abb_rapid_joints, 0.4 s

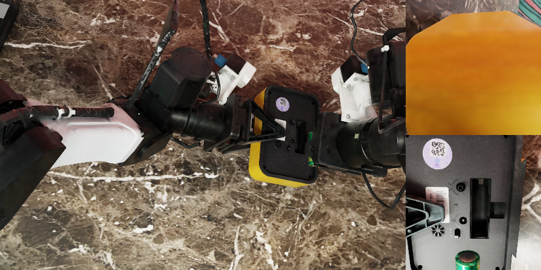R joints 19 104 80 -52 -18 15, 345 -120 105, 10 37 -92, 14 -92 -36, 13. L joints -31 125 63 29 45 -65, 369 -56 46, 14 -92 -38, 6 -37 93, 40. Camera 124 -13 754, 30 8 -95, 25 -97 0
T_ROB_R: MoveAbsJ [19.3,103.9,79.7,-52.2,-18.4,15.2], vmax, fine, tool0;
T_ROB_R: g_MoveTo 12.6;
T_ROB_L: MoveAbsJ [-30.6,125.3,63.3,29.4,44.7,-64.6], vmax, fine, tool0;
T_ROB_L: g_MoveTo 39.8;

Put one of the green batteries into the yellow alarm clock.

T_ROB_R: MoveAbsJ [19.3,110.5,86.1,-51.2,-17.8,15.2], vmax, fine, tool0;
T_ROB_R: g_MoveTo 0.0;
T_ROB_L: MoveAbsJ [-30.6,125.4,63.1,28.9,44.5,-65.2], vmax, fine, tool0;
T_ROB_L: g_MoveTo 24.4;
